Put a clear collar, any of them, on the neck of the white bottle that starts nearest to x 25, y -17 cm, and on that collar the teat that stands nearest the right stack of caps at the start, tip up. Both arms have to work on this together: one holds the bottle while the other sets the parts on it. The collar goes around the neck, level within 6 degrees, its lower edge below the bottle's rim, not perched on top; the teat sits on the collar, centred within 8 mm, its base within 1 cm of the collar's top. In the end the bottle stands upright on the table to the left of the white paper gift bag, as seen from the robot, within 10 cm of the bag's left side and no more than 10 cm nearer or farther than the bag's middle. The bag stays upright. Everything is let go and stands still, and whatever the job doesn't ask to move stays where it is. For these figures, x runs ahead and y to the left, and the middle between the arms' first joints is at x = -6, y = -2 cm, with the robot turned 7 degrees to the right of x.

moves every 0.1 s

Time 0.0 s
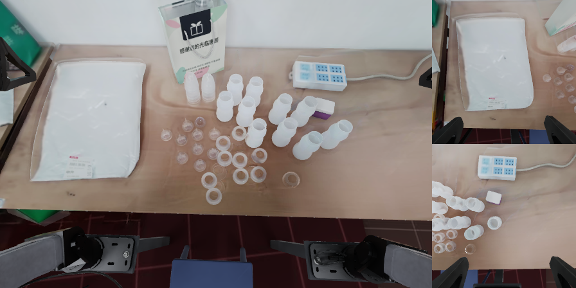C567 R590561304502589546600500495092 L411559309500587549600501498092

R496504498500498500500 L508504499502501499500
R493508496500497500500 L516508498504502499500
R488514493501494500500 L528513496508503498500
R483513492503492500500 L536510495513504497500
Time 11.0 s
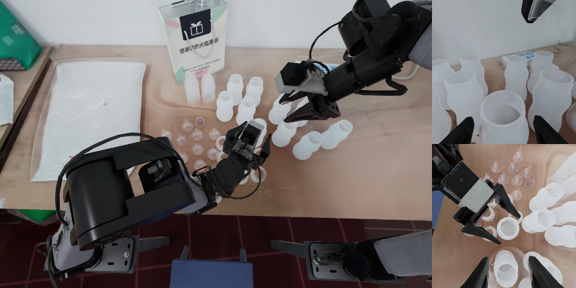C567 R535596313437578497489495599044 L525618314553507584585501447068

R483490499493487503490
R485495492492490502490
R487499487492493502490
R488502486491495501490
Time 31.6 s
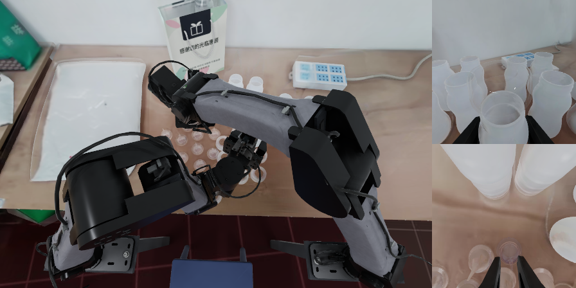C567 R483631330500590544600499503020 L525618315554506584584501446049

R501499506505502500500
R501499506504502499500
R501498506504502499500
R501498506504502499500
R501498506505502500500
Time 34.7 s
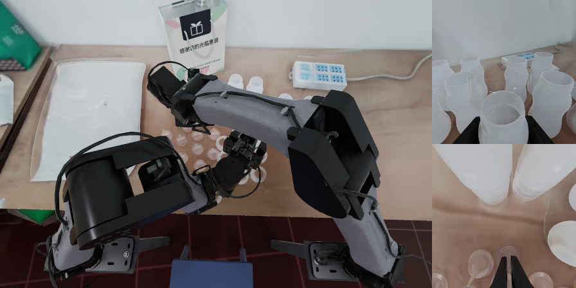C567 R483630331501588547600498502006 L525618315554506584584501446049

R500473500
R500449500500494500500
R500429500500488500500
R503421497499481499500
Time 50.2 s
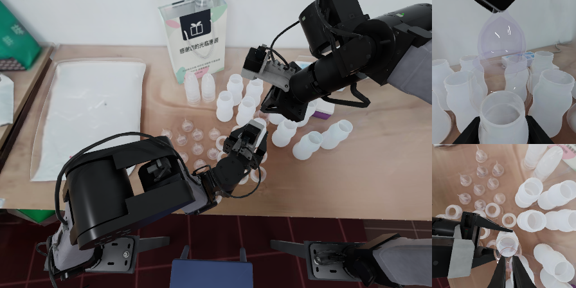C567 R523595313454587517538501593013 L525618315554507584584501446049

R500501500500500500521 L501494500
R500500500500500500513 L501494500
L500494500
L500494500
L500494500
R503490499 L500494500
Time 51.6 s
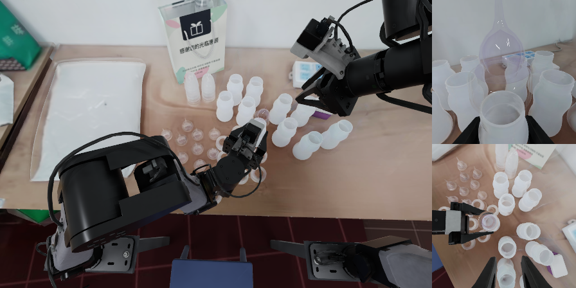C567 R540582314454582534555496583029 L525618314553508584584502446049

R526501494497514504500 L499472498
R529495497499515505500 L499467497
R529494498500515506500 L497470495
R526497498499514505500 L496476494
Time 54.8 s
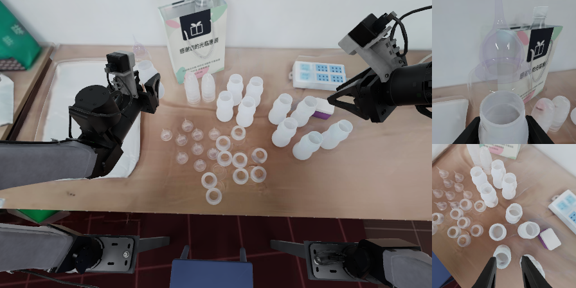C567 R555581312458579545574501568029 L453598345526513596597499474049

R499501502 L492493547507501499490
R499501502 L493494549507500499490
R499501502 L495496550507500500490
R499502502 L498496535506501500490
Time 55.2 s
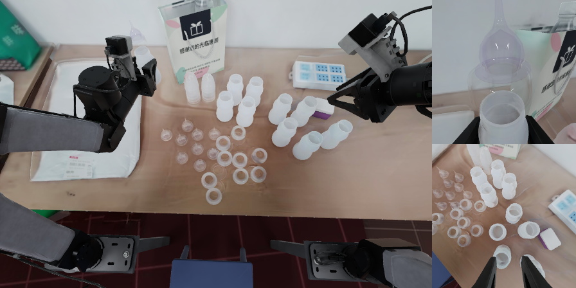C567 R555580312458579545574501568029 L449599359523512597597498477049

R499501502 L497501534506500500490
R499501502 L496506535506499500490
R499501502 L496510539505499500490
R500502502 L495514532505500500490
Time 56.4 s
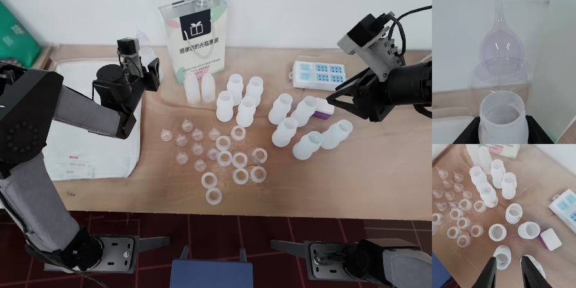C567 R555581312458579544574502567029 L447612371520512597598498480049

L501504509506502500490
L500504509506502500490
L500501509506502500490
L500499509506502500490
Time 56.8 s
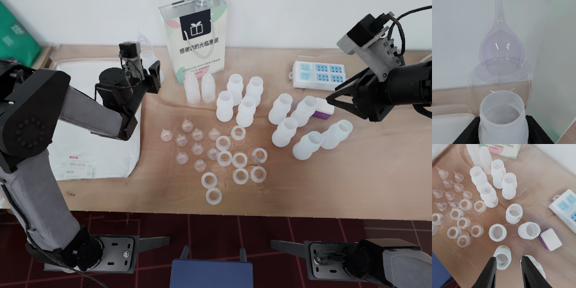C567 R555581312458579544574502568029 L447614371520512597598498481049

L501496509506502500490
L501496509506502500490
L502497508506502500490
L501498508506502500490
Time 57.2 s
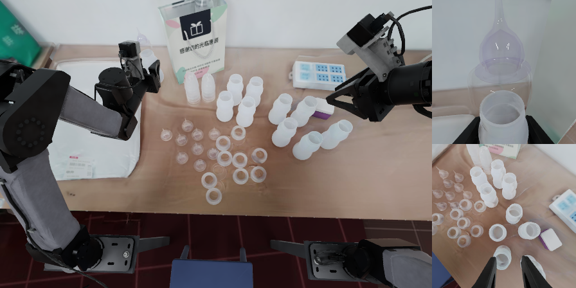C567 R555581312458579544574502568029 L447613371520511597598498481049

L501498508506502501490
L501499508505502501490
L501499508505502501490
L501499508505502500490
L501499508505502500490
L501498508505502500490
L501498508505502500490
L501499508505502500490
L501498508505502500490
L501499508505502500490
L501499508505502500490
L501499508505502500490
L501498508505502500490
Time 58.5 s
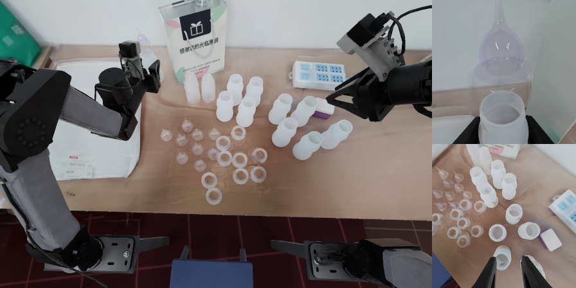C567 R555581312458579544574501568029 L447613371520511597598499480049

L501498508505502500490
L501499506504502500490
L501497505504502501490
L501497505504501501490
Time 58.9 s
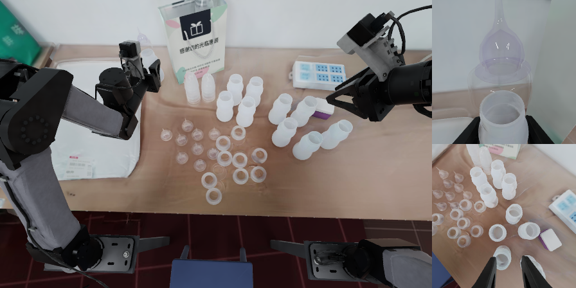C567 R555581312458579544574501568029 L447613372520510597598499480049

L501498505504501501490
L501498505504501500490
L501498505504501500490
L501498504503501500490
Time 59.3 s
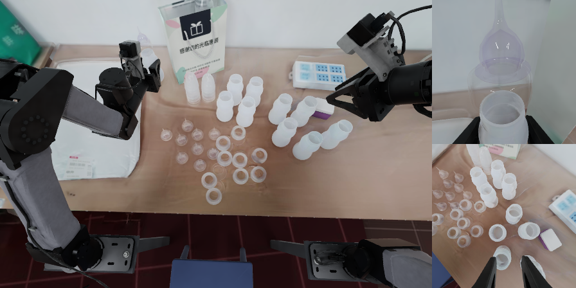C567 R555581312458579544574501568029 L447613372520510597598499480049

L501498504503501500490
L501501504503501500490
L501505504503501500490
L501506504503501500490
L501508504503501500490
L501507505504501500490
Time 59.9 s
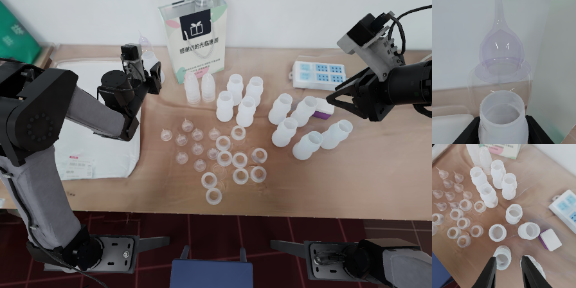C567 R555581312458579544574501568029 L447616372520511597598499480049

L501505505504501500490
L501505505503501500490
L500504504502501500490
L501504504
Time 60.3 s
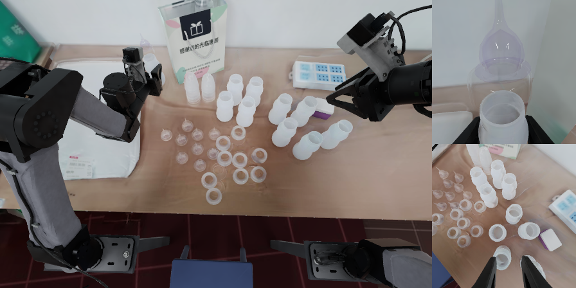C567 R555581312458579544574501568029 L447618372520511597598499480049

L501507504501501501490
L500509504500501501490
L500510504499501501490
L501513504498501501490
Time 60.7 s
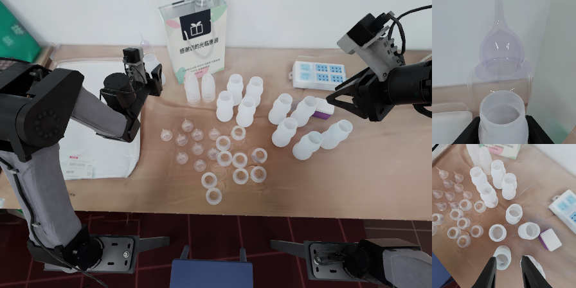C567 R555581312458579544574501568029 L447619372520511597598499480049

L500516504497501502490
L500500500500500500490
L500500500
hold
hold
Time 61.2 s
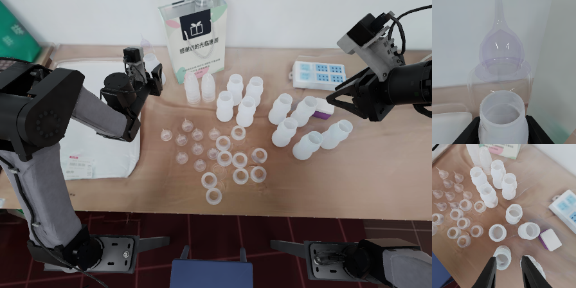C567 R555581312458579544574501568029 L447619373520511597598499480049

L500500500500500500521
L500499500500500500521
L497496488497500501520
L494494476495500502500
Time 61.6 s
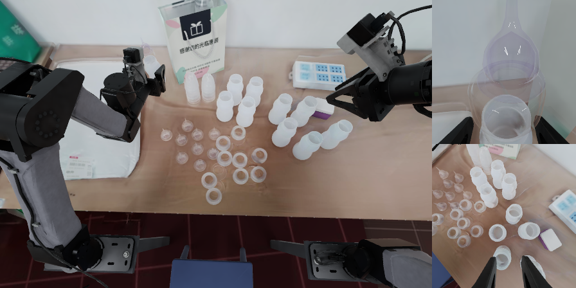C567 R555581312458579544574501568029 L447619371520512597598499480070

L492487465490501503500
L492481465490501503500
L493481469489501503500
L495493477490501503500
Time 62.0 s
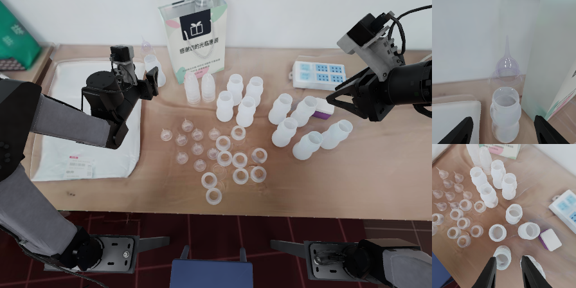C567 R555581312458579544574501568029 L444609362520518596598499480070

L494499471482501505500
L492499464476501506500
L494499469480501505500
L496505480486502504500
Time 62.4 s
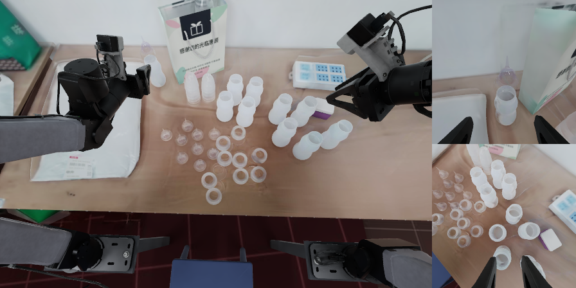C567 R555581312458579544574501568029 L443601355519528594598499480070

L498525488487502503500
L499529491488502503500
L499519494492501502500
L499515496495501502500
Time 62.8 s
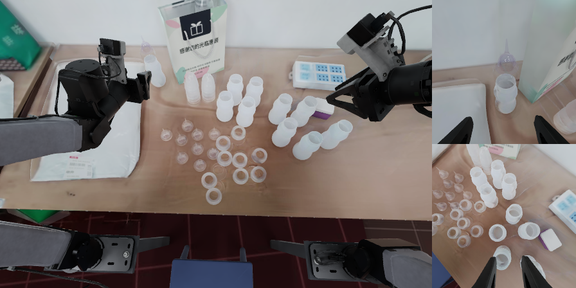C567 R555581312458579544574501568029 L443605353519536591598499480070

L499512497496501501500
L500510497497501501500
L500510497497501501500
L500510497497501501500
L500510497497501501500
L500510497497501501500
L500510498497501501500
L500510498497501501500
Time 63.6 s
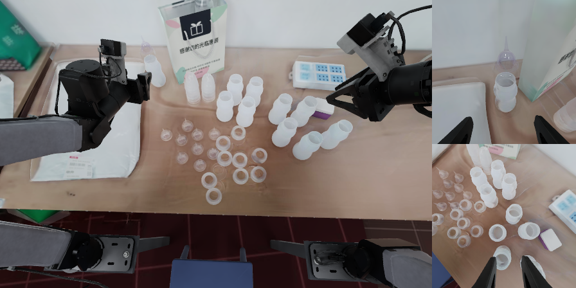C567 R555581312458579544574501568029 L443605352519537591598500480070

L499509498497501501500
L499508498
L499507498
L500506499
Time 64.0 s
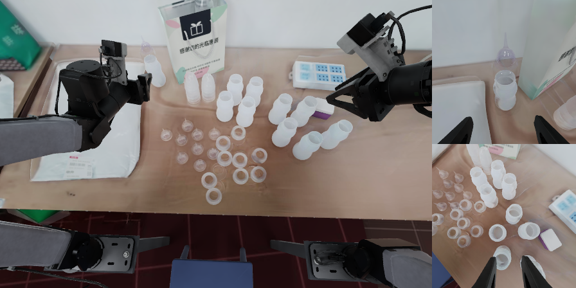C567 R555581312458579544574501568029 L443606352519538591598500479070

L499506499
L499505499
L500505499
L499505499
L499505499
L499505499
L499505499
L499505499
L500505499
L500505499
L500504500
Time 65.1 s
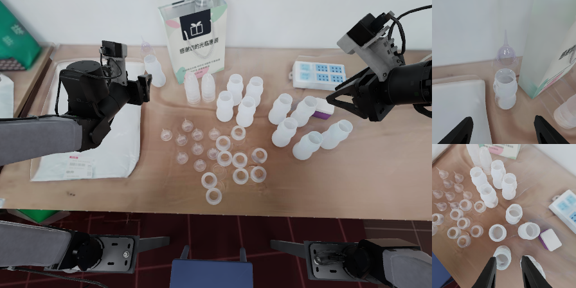C567 R555581312458579544574501568029 L442607352519538590598500479070

L500503500
L500503500
L500502500
hold
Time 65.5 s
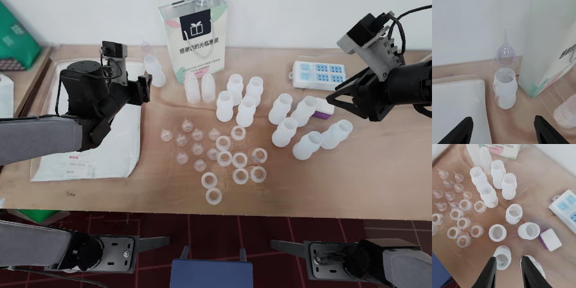C567 R555581312458579544574501568029 L443607352520539590598500479070

L500502500
hold
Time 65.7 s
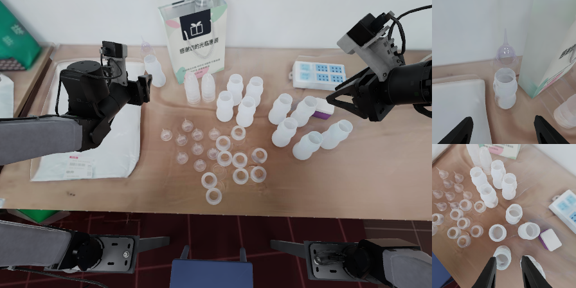C567 R555581312458579544574501568029 L443607352520539590598500479070

done
